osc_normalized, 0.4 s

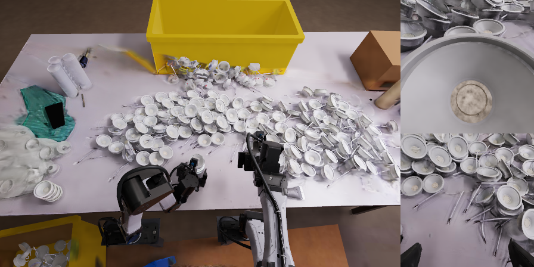R 255 -253 188, 70 -1 -71, -1 -100 0, 91. L 271 -27 24, 83 -34 -43, -38 -93 -1, 91. Camera -98 -26 950, 51 -3 -86, -3 -100 1

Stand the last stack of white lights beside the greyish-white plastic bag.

[0.000, 0.000, 0.000, 0.000, 0.000, 0.000, -1.00, 0.003, 0.002, 0.000, -0.003, -0.003, 0.001, -1.00]
